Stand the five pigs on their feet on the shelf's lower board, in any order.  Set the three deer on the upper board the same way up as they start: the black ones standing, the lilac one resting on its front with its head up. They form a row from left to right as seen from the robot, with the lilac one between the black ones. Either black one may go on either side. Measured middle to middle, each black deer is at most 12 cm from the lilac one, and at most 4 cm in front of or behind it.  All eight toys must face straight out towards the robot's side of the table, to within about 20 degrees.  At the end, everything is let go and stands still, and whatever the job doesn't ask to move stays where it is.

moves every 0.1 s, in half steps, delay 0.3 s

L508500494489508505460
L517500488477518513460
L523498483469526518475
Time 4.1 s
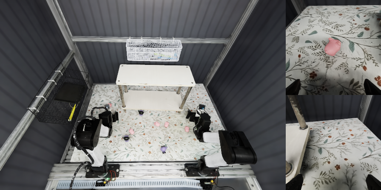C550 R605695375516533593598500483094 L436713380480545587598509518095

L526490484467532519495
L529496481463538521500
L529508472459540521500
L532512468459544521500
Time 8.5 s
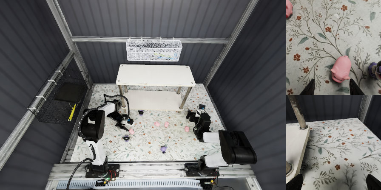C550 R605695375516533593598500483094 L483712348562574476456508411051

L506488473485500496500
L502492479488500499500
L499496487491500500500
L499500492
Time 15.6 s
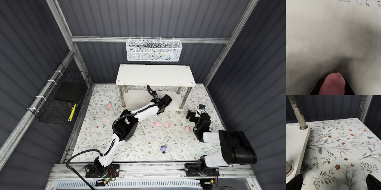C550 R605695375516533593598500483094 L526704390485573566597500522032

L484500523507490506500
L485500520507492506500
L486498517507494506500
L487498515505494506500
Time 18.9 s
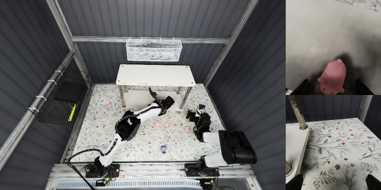C550 R605695375516533593598500483094 L526704385477571567596504529071

L442418460496486477500
L436420470495484474500
L434430475491484471500
L422444469488484473500
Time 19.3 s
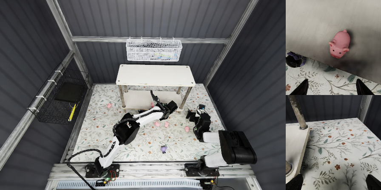C550 R605695375516533593598500483094 L523698374477575563595504531071

L441450476491488475500
L445450475492488473505
L441450472490486474505
L444456473491488475500
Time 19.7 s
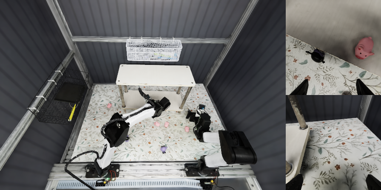C550 R605695375516533593598500483094 L511693371479581555592497539071

L437452473491486475500
L434454471490486474500
L436460470488486474500
L431460468488484474500
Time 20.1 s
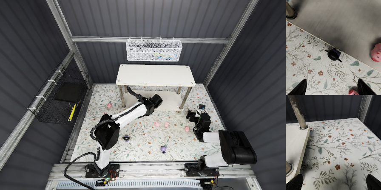C550 R605695375516533593598500483094 L502689367483586549589492545076

L430462466488484474500
L428466462488484474500
L426468463488484474500
L426472463488484474500
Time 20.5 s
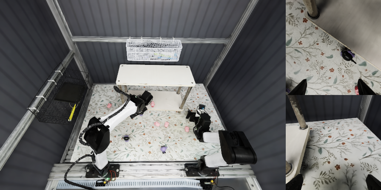C550 R605695375516533593598500483094 L490686363487591540583488554076

L437476467490486478500
L435480468490486478500
L434482471489486476500
L450484477494492481500
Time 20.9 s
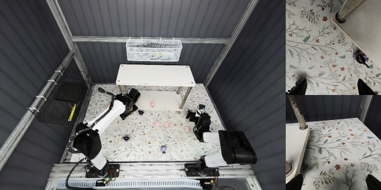C550 R605695375516533593598500483094 L476684359491594532574485565076

L451484483494490481500
L448488486491488480500
L436494498488482479500
L425498508486476480500
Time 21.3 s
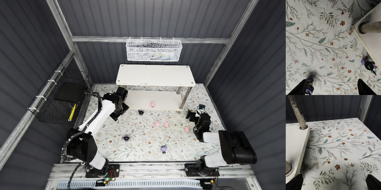C550 R605695375516533593598500483094 L465684357496597525566484574076

L437506526486478480500
L447510544485478482500
L474502536493488485500
L480504542495486489500
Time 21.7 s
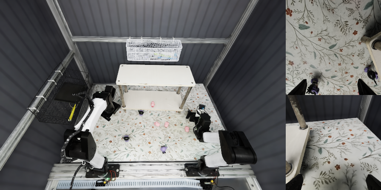C550 R605695375516533593598500483094 L451686357501599515551487585076

L478506549494482492500
L474508560495478494500
L470520564493472494500
L473522561494470496500
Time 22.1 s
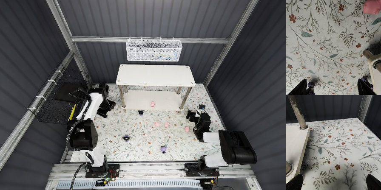C550 R605695375516533593598500483094 L446689365504600508543491590076

L477520561495470498500
L480524562496468500500
L481526564496468502500
L482522557496470502500
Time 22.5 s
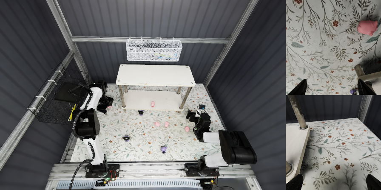C550 R605695375516533593598500483094 L441696376504600503531495595076

L481524555497470503500
L480522548498472505500
L482518543498474505500
L483514536498476505500
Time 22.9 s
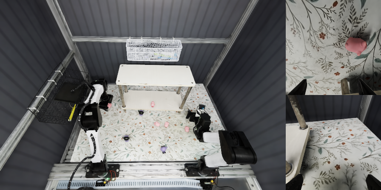C550 R605695375516533593598500483094 L439703386504600501518498598076

L485506524500480504500
L487502519500484504500
L489500514500486504500
L490500516500488504500
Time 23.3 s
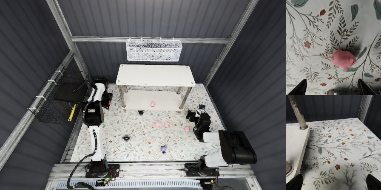C550 R605695375516533593598500483094 L437708394502600501508499600076

L491500513499488503500
L492498512499490503500
L492498510499490503500
L491498509499490503500
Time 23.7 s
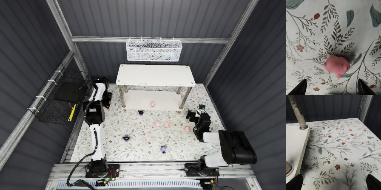C550 R605695375516533593598500483094 L436710396501600500503500600076

L492496506499492503500
L494492501499492503500
L495490498499494503500
L495488498
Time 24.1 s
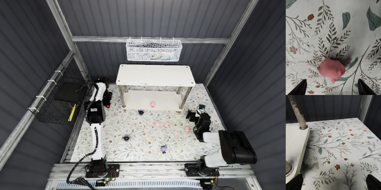C550 R605695375516533593598500483094 L436712399500600500500500600076

L495488498
L496488500
L495490498
L497492499
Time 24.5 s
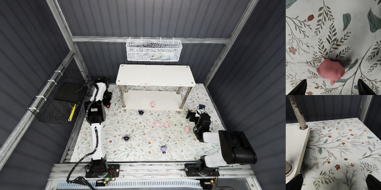C550 R605695375516533593598500483094 L436712399500600500499500600076

L497496499
hold
hold
hold
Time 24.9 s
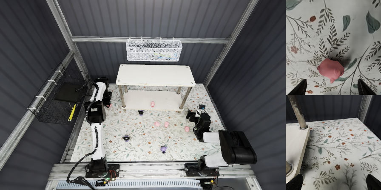C550 R605695375516533593598500483094 L435711399499600500498500600076

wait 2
L500514500500498500500
L500526500500494500500
L501542497500490500500
L500548500503488501500
L501540506507490501500
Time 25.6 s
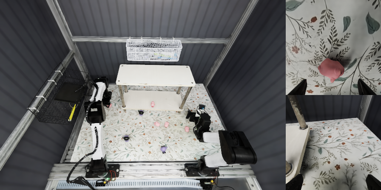C550 R605695375516533593598500483094 L435711398499600499497501600076

L500524515510492502500
L499506518512496501500
L500500515511498500500
L501500508507500501494
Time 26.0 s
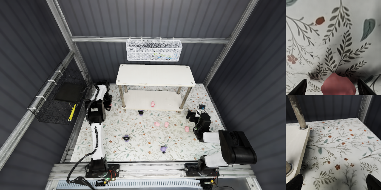C550 R605695375516533593598500483094 L435720396499600495492505600076

L501500508506500499494
L502498505506500499489
L502498504504500500489
L503498501502500499489
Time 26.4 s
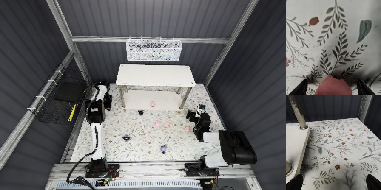C550 R605695375516533593598500483094 L435720398499600498491502600071

L504498498502500499489
L502498499502500499489
L502498499502500499489
L503498503502500499489
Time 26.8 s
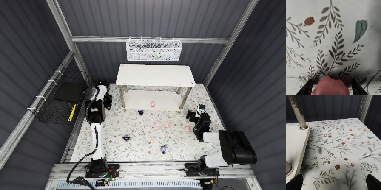C550 R605695375516533593598500483094 L435720398499600499491501600054

L502498504502500499489
L502498504502500499489
L502498504502500499489
L502498504502500499494
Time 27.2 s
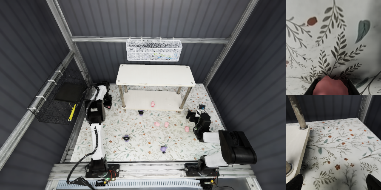C550 R605695375516533593598500483094 L435720398499600499490501600041

L502498504502500499494
L502486504502500499494
L501476502502500499504
L502470504
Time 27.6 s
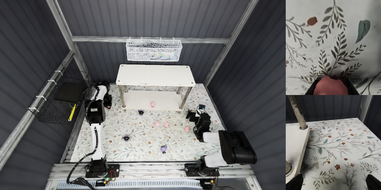C550 R605695375516533593598500483094 L435720398499600499490501600041

L502466504
L501468502500528500500
L503474497498554501500
L502480495498592501500
L502484495496620502500
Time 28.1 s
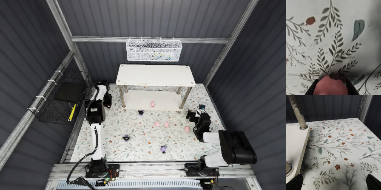C550 R605695375516533593598500483094 L435719399499600501492499600041

L503484497498638501500
L503484497498648501500
L502484499499652503500
L502484499499656503500
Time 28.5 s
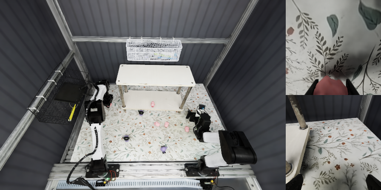C550 R605695375516533593598500483094 L434718398498600501538500593041

L502484499499656503500
L502484499499658503500
L502486499499658503500
L500484500499658503500
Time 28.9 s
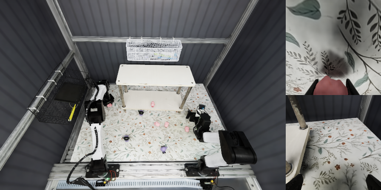C550 R605695375516533593598500483094 L433718398499600501589500546041

L500484500501642502500
L501484502501628502500
L501492502501588502500
L501498502501556502500
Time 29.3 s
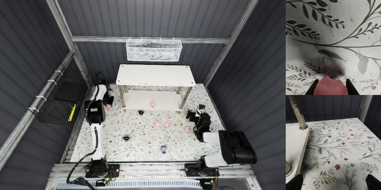C550 R605695375516533593598500483094 L432718399500600501597500476041

L501504502502530499500
L502504504502518499500
L501504506503512501500
L500506509504508500500
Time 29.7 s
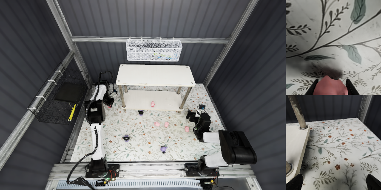C550 R605695375516533593598500483094 L432718399501600501584500446041

L499504507503508501500
L501502506503506501500
L499498507503506501500
L501498506503506501500
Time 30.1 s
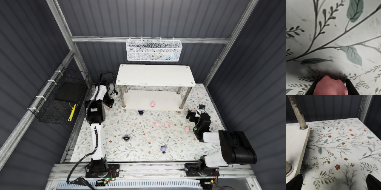C550 R605695375516533593598500483094 L432720399501600501582500443041

L501498506503506501500
L501498508503506501500
L501498506
L500498504
L500498504
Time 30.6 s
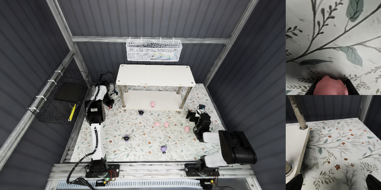C550 R606695375516533593598500483094 L432720399501600501581500442041

L499498503
L499498503
L499498503
hold
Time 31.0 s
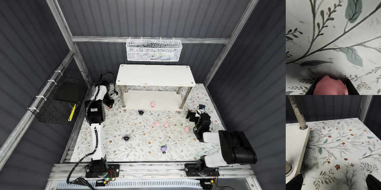C550 R606695375516533593598500483094 L432720399501600501580500441041

hold
hold
hold
hold
L502502499500498500540
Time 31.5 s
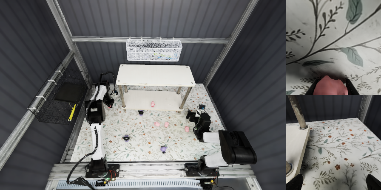C550 R606695375516533593598500483094 L432720400500600502580501441041

L502502499500498500540
L499502498500498500524
hold
hold
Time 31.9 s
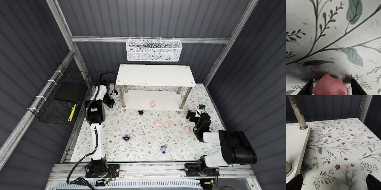C550 R606695375516533593598500483094 L432720400500600502580501441079

hold
hold
L501490497
L501480497
L501458497500496500500
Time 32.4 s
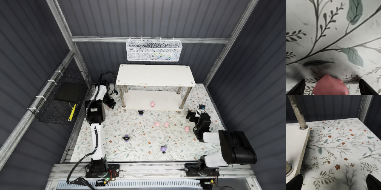C550 R606695375516533593598500483094 L432720400500600503580501441080

L501438497503494501500
L503440497511484504500
L503452492516474506500
L502460495526466508500
L502466510535462509500
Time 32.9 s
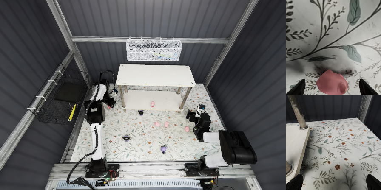C550 R606695375516533593598500483094 L432716401500600504582502443080

L504470524539462509500
L506474532538464507500
L502474534538464507494
L501474532540464506494
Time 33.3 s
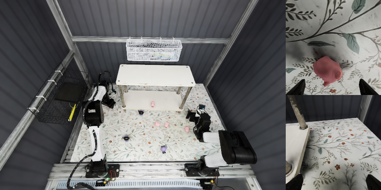C550 R606695375516533593598500483094 L432714396495599510590509458080

L500472529542464505489
L501468530544464504489
L500464533545462502493
L500464533547462501500
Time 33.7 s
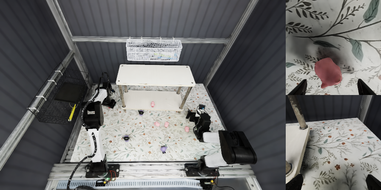C550 R606695375516533593598500483094 L432716396490598519595515473073

L499462531548462500500
L498462529550462499500
L499458531552462498500
L499456531553462496500
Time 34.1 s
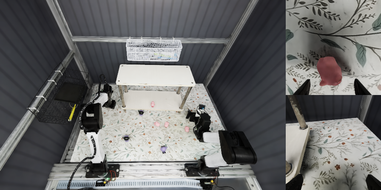C550 R606695375516533593598500483094 L433716395484594531598519495065

L497454532555462495500
L496454530557462494500
L498452529558464493500
L498450529559464491500
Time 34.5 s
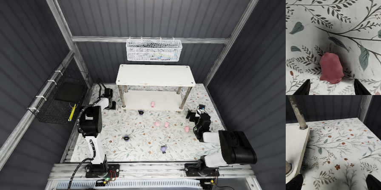C550 R606695375516533593598500483094 L433716394478588543597517515065

L497448532555470490500
L495446533550474493500
L498446534540482495500
L499450531530488499500
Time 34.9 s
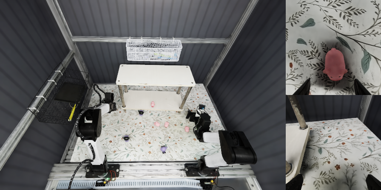C550 R606695375516533593598500483094 L433717392473580554594509533065

L500454529524494500500
L499460522521496502500
L499462518516498502500
L500464515514498502500
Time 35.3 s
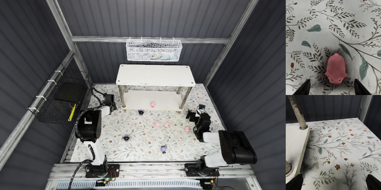C550 R606695375516533593598500483094 L433715394471575560592503540065

L500468515513498501500
L500480511510500502500
L501492506
hold
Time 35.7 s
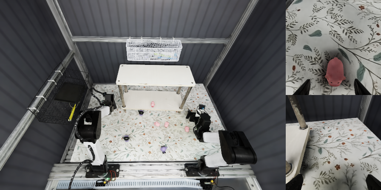C550 R606695375516533593598500483094 L433711396470571564591501541065

hold
L501504497
L501504497
hold
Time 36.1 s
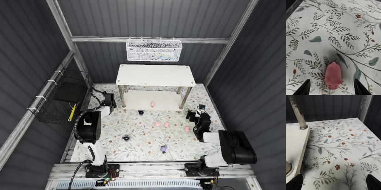C550 R606695375516533593598500483094 L433710397470569566591500541065

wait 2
L498514505498504501500
L496528511498506501500
L494544516497508499500
L493562519497510499500
L496570515495510498500
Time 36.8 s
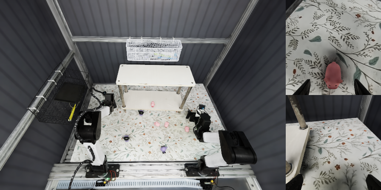C550 R606695375516533593598500483094 L433710397470568566591501541065

L492562512495508498500
L492542512497506497500
L494530511
L494526507497504497494
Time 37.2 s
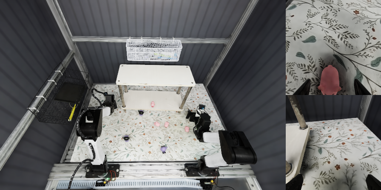C550 R606695375516533593598500483094 L433716400472569567593501537065

L495524504497502497494
L495524504497502497489
L493524503497502497489
L495526502495502498489
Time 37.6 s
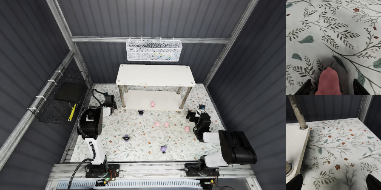C550 R606695375516533593598500483094 L433717400473568568593501536060

L494522501495502498489
L499510503497502499489
L502502504500500500489
L502502504500500500489
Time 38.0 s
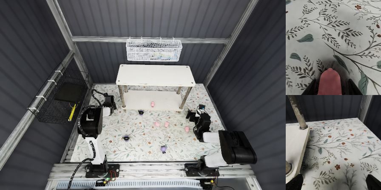C550 R606695375516533593598500483094 L432720400474570567593501536043

L502502504500500500489
L503500501499500498489
L502500499499500498489
L502502499500500500494
